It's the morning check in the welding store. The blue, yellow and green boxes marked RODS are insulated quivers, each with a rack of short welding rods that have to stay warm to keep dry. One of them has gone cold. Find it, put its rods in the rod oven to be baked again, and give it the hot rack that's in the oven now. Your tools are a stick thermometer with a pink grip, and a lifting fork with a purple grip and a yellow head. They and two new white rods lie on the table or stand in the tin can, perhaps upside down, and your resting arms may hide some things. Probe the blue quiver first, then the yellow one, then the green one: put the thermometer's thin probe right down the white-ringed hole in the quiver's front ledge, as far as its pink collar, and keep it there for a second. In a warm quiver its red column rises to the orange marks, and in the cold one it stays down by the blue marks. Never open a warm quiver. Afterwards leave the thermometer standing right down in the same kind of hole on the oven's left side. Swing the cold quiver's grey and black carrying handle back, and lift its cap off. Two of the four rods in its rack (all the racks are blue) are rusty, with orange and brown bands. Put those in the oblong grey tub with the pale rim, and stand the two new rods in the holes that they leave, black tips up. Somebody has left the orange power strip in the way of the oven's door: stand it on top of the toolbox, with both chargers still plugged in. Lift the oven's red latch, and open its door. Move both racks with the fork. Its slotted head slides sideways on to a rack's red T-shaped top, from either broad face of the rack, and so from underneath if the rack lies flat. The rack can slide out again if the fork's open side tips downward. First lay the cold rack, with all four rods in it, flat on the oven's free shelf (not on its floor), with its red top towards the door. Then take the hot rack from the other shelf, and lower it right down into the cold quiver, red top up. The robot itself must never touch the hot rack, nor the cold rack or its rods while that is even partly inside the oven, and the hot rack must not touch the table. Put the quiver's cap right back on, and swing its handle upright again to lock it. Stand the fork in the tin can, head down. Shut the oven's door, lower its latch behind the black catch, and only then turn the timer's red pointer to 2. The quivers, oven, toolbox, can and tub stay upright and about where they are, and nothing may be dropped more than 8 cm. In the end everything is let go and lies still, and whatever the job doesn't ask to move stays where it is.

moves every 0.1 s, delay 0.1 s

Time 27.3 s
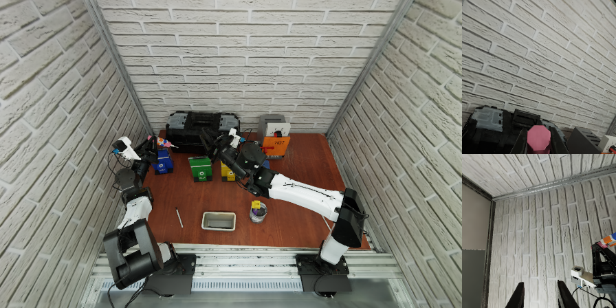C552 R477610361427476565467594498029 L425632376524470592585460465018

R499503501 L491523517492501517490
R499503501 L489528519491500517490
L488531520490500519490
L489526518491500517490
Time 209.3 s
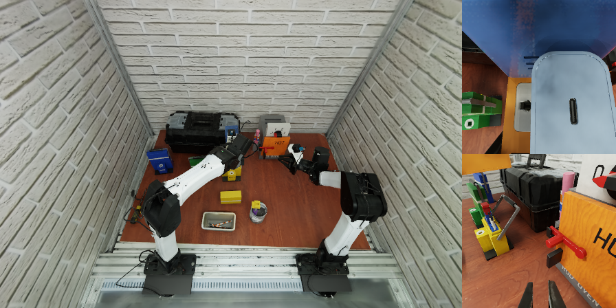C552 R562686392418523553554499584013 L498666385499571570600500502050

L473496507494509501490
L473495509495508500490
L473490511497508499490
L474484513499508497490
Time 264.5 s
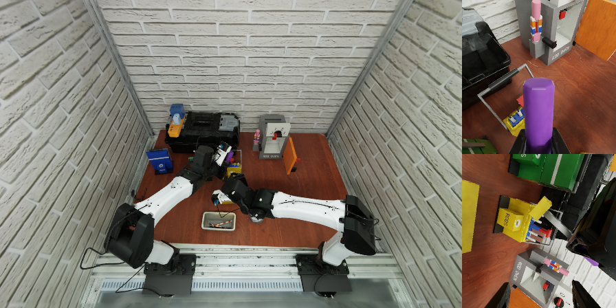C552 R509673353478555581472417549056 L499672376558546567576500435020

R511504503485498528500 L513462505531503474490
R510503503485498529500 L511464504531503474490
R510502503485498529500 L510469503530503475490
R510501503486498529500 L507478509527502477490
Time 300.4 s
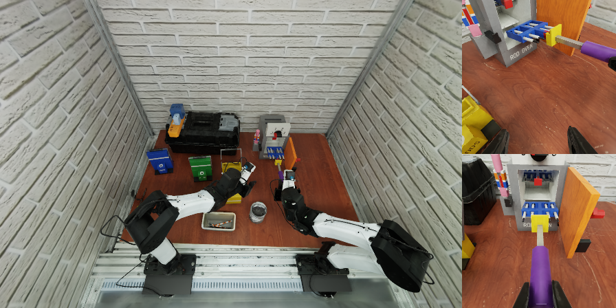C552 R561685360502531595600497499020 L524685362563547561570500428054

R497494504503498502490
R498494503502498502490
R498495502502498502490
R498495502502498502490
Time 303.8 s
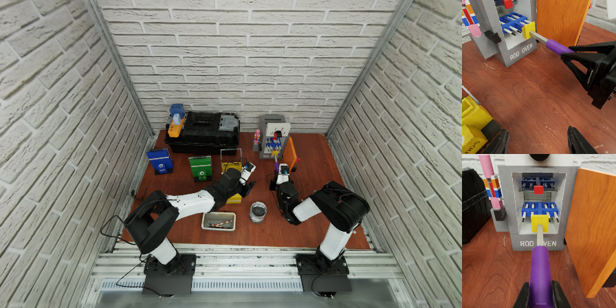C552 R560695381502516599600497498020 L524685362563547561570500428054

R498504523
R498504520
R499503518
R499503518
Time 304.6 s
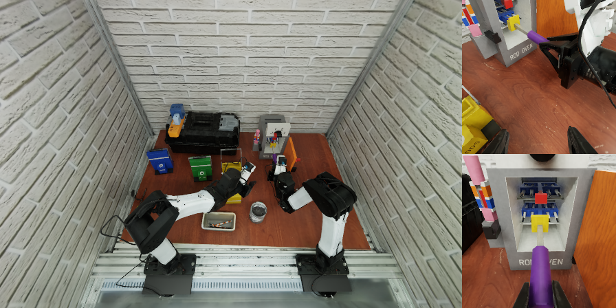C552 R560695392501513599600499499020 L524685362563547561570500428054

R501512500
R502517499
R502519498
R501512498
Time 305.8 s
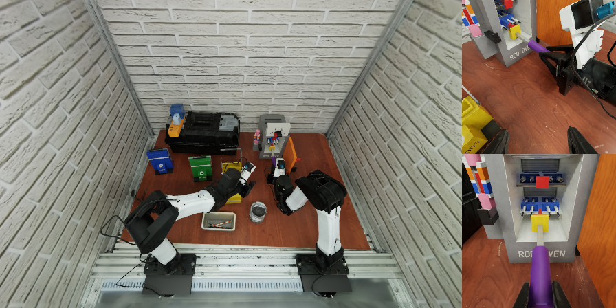C552 R560701392500512599600499500020 L524685362563547561570500428054

R502511496497500498490
R502512496496500498490
R502512496496500498490
R502512496496500498490
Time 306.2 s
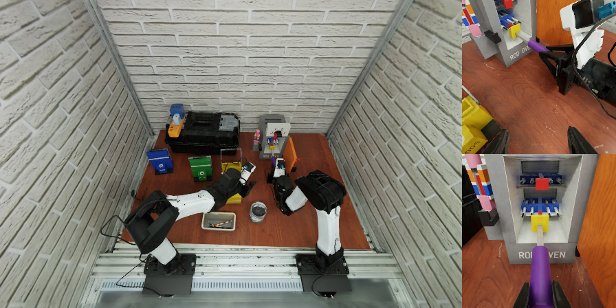C552 R560701392500512599600499500020 L524685362563547561570500428054

R502511496496500498490
R501510497496500499490
R501507498
R500504499
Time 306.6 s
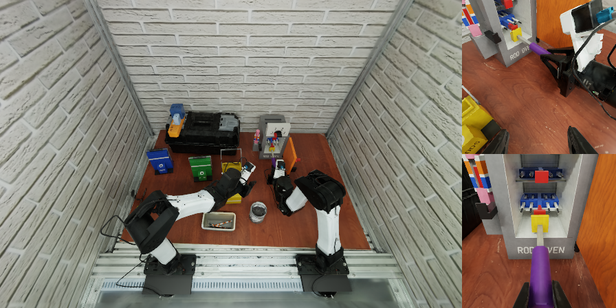C552 R560703391500514599600498500020 L524685362563547561570500428054

hold
hold
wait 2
R500499498
R500498497
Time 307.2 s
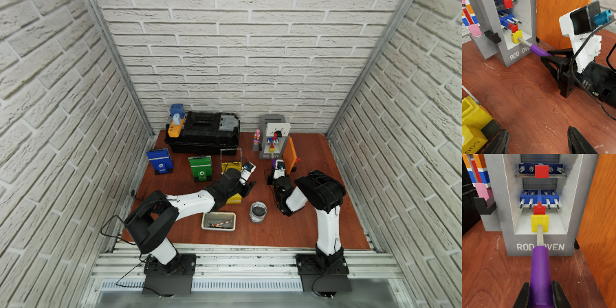C552 R560704391501515599600498500020 L524685362563547561570500428054

R500498497
R500498497
R500498498
R500498498
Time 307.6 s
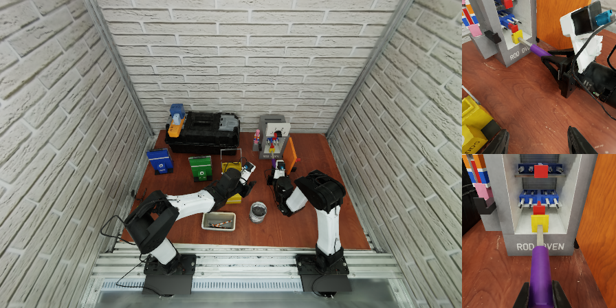C552 R560704390501515599600498500020 L524685362563547561570500428054

R500498498
R500498499
R500498499
hold
R500498495
R500498491
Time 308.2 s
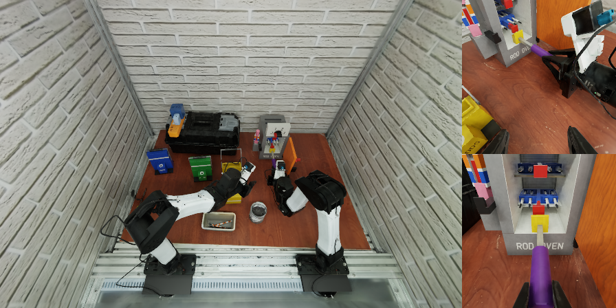C552 R561704390501516599600498500020 L524685362563547561570500428054

R500497486
R499497483
R499486488
R500474495
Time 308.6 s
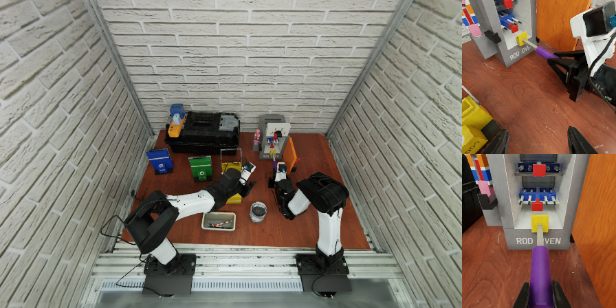C552 R561704385500517598600497500020 L524685362563547561570500428054

R498452509505500502490
R496438519508500504490
R497458516505500502490
R498482510
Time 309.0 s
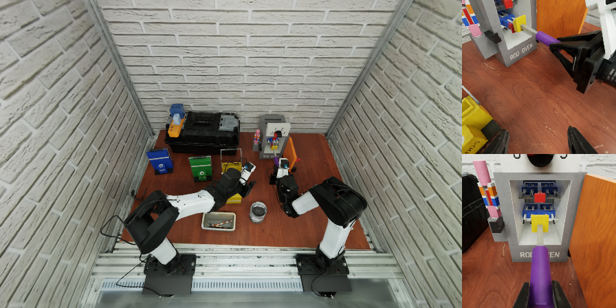C552 R560688387500512599600500500020 L524685362563547561570500428054

R502504502498500498490
R502509500497500498490
R503508499
R503505499
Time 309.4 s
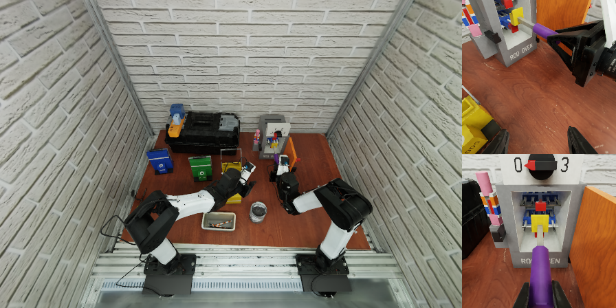C552 R560690387500516599600498500020 L524685362563547561570500428054

R502501501
R501498502
R500497503
R500497503
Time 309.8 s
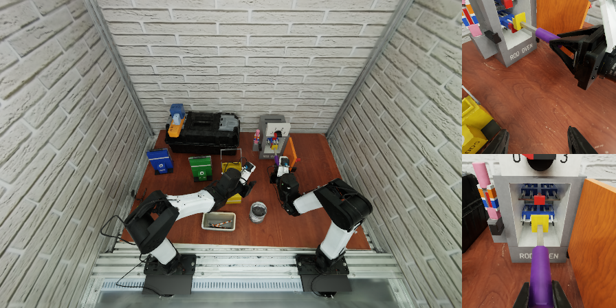C552 R561691386500517599600498500020 L524685362563547561570500428054

R500497503
R500497503
R500497503
R499496502
R499496502
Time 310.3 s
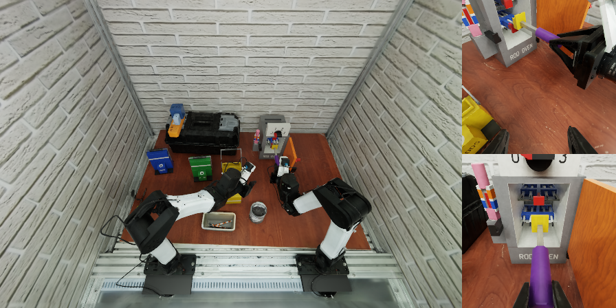C552 R561691386500516599600498500020 L524685362563547561570500428054

R499497502
R499498502
R499498501
R499498501
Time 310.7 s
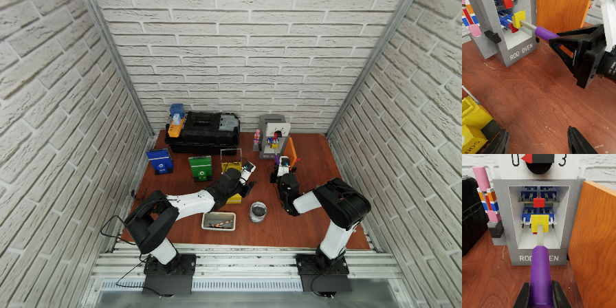C552 R561691387500515599600499500020 L524685362563547561570500428054

R499498501
R499498501
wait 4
R500499505499499499490
R501498510
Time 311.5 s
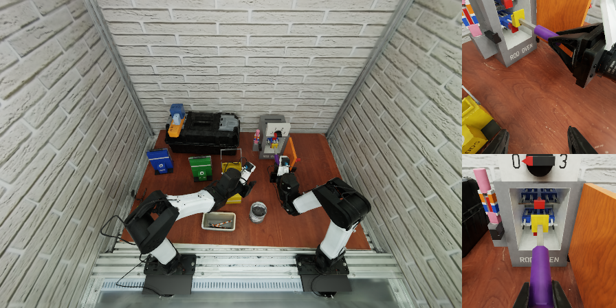C552 R561690387500514599600499500020 L524685362563547561570500428054

R501498510
R501501506
R500505501497499499490
R500507499497499499490
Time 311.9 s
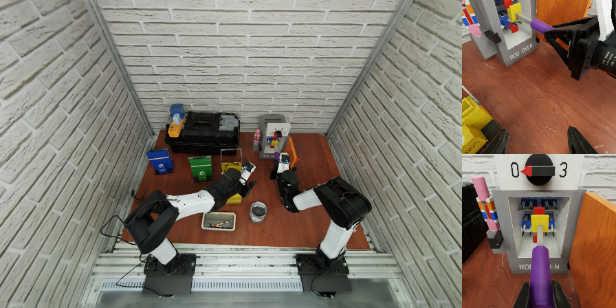C552 R561689390500514599600499501020 L524685362563547561570500428054

R500505499
R501503500
R501502500
hold
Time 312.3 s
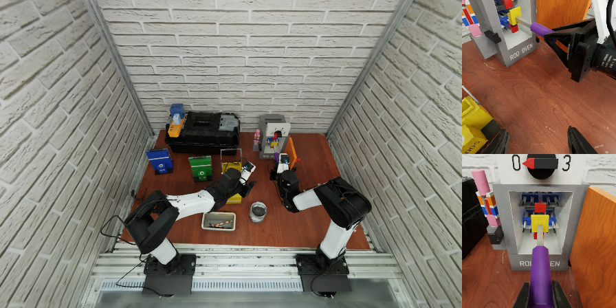C552 R561690390499516599600498501020 L524685362563547561570500428054

hold
R500500503
R500499506
R500499508
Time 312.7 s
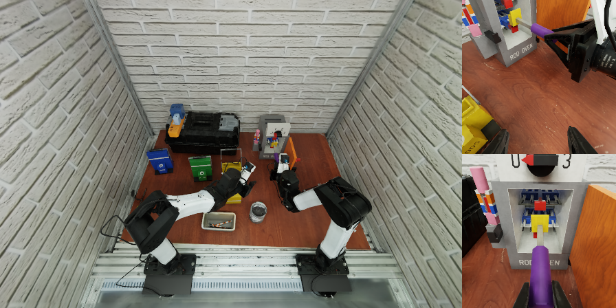C552 R561690390499516599600498501020 L524685362563547561570500428054

R500500509
R499504509
R499506509
R499506507
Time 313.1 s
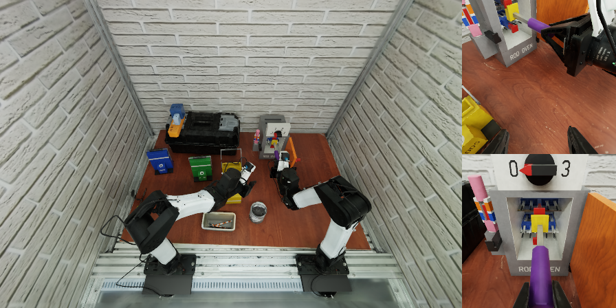C552 R561688392499515599600499501020 L524685362563547561570500428054

R499506507
R499506507
R499506507
R499506507
R499506507
R499506507
R499505507
R499505507
R499506507
R499506507
R499505507
R499505507
R499506502
R499506498
R499507493
R499507489
R500508488
R501506490
R499501496
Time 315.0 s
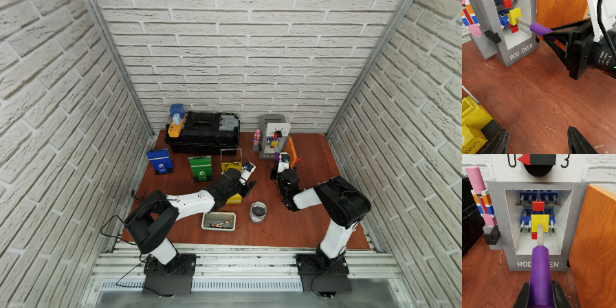C552 R562691391499517599600498501020 L524685362563547561570500428054

R499498502
R498498501
R498498504
R498498507
R498499507
R498502508
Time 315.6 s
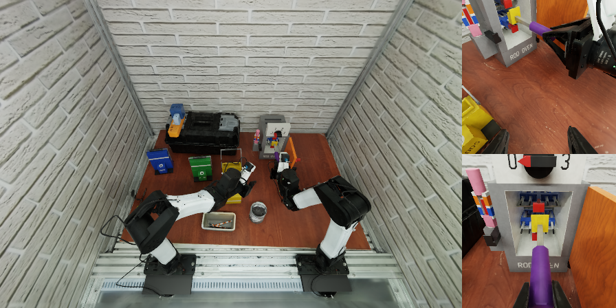C552 R561690392499516599600498501020 L524685362563547561570500428054

R499504508
R500505508
R500504505
R500505502
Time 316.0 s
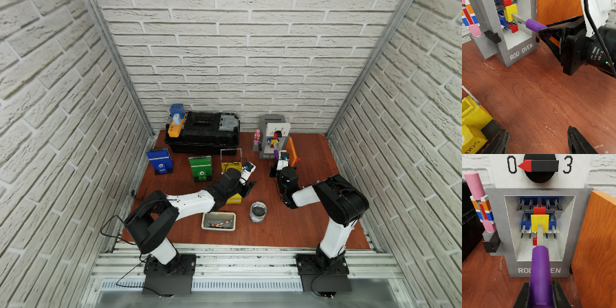C552 R561689394499515599600499501020 L524685362563547561570500428054

R499505501
R499505501
R499505501
R499503500
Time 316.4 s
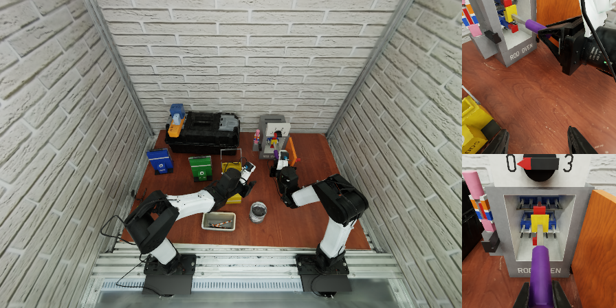C552 R561690394499515599600498501020 L524685362563547561570500428054

R500501500
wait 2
R500495500501500500490
R500491500502500501490
R500486500503500501490
R500482500504500502490
R500483500504500502490
R500483500504500502490
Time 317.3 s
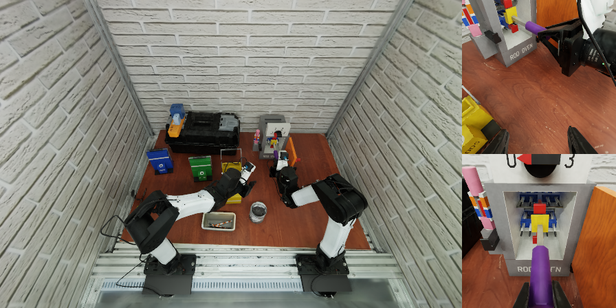C552 R561691394499516599600498501020 L524685362563547561570500428054

R500485500504500502490
R500485499503500502490
R500485499503500502490
R500487499503500501490
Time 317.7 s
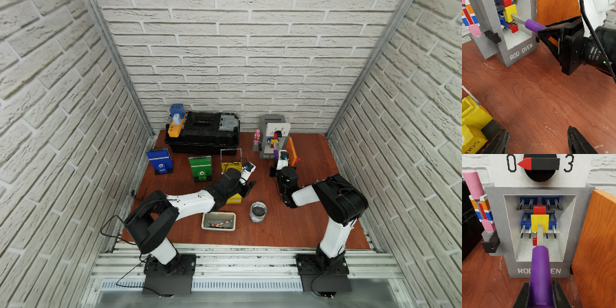C552 R561689394499515599600499501020 L524685362563547561570500428054

R500494500
hold
hold
hold
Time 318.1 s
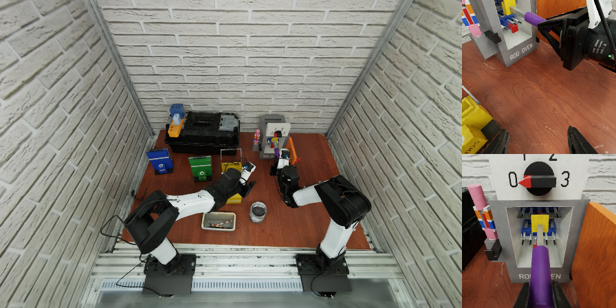C552 R561686394499513599600500501020 L524685362563547561570500428054

R500496500499500500490
R500492499498500499490
R499489496497500499490
R499487494497500499490
R500494495497500499490
R501499497
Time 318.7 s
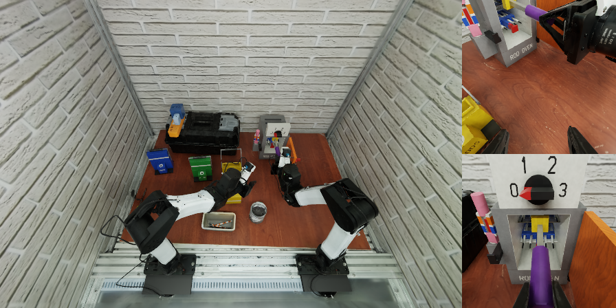C552 R562683393499514599600499501020 L524685362563547561570500428054

hold
hold
hold
R499498499
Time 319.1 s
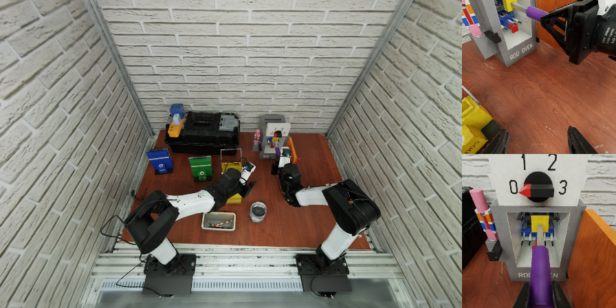C552 R562683393499516599600498501020 L524685362563547561570500428054

R499498499
R499498499
R499495500501500501490
R499493500503500501490
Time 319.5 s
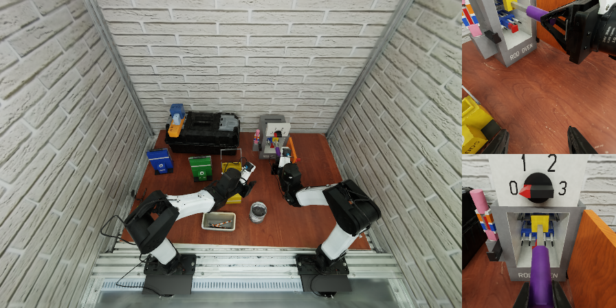C552 R562683393499516599600498501020 L524685362563547561570500428054

R499493490503500501490
R498493480503500502490
R499498469501501501490
R501502466499501500490
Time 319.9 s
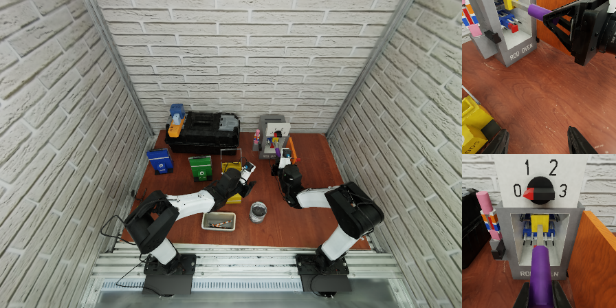C552 R561682388498516599600498503020 L524685362563547561570500428054

R503501464
R503499462
R503499460
R503498460
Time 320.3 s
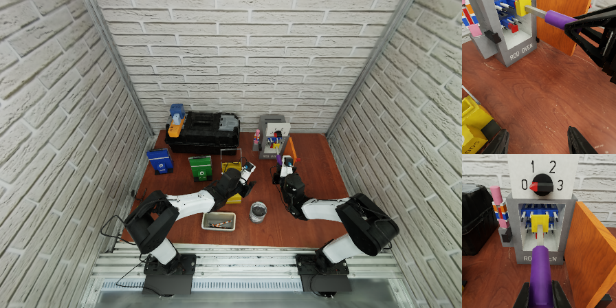C552 R561681378498516599600497503020 L524685362563547561570500428054

R503500459
R503501458
R504504460
R504506465498502500490
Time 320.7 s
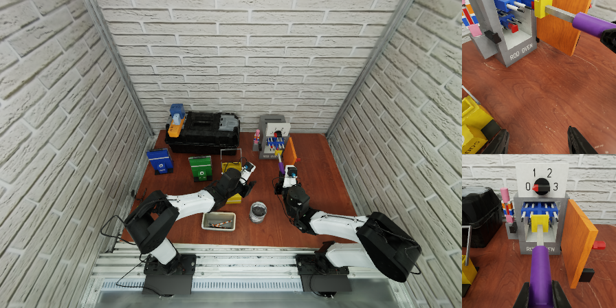C552 R561678364498514599600498502020 L524685362563547561570500428054

R504508472498502500490
R504510482497502499490
R504511485497502498490
R505510486497503498490
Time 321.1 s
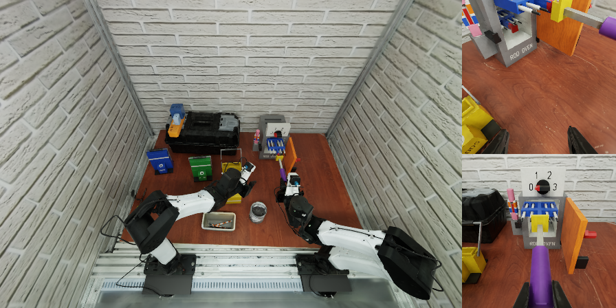C552 R560677356497514599600499503020 L524685362563547561570500428054

R505509485498503499490
R506509487498503499490
R507509489498503498490
R507510490498503498490
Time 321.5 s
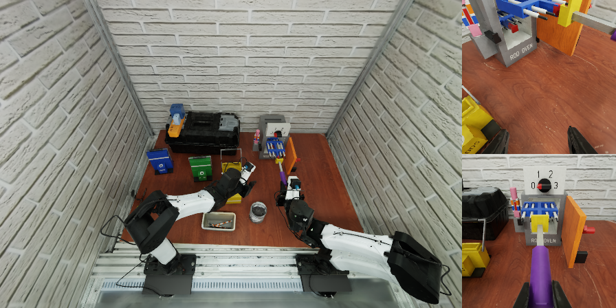C552 R560677352496514599600500504020 L524685362563547561570500428054

R506509490498503498490
R506510490498503498490
R506510493498503498490
R507510496498503498490
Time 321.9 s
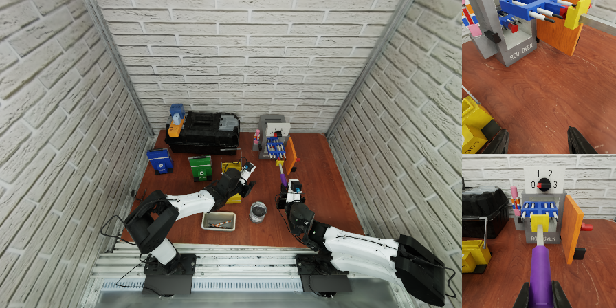C552 R560677349496514599600500504020 L524685362563547561570500428054

R506510498498503498490
R505509498498503498490
R505508498499503498490
R504508499
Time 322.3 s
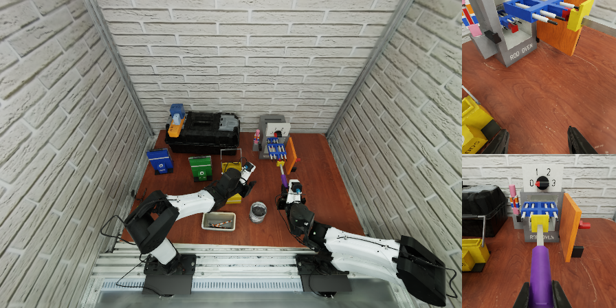C552 R560677348497515599600499503020 L524685362563547561570500428054

R504507499
R502504500
hold
hold
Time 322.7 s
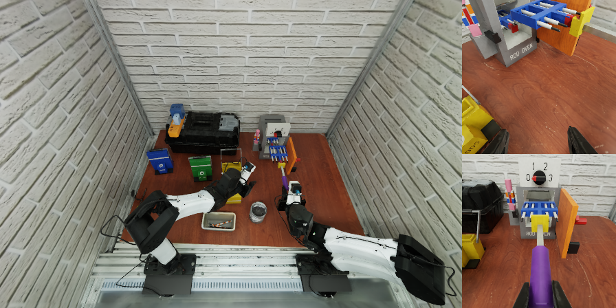C552 R562680348500516599600497501020 L524685362563547561570500428054

hold
hold
hold
hold
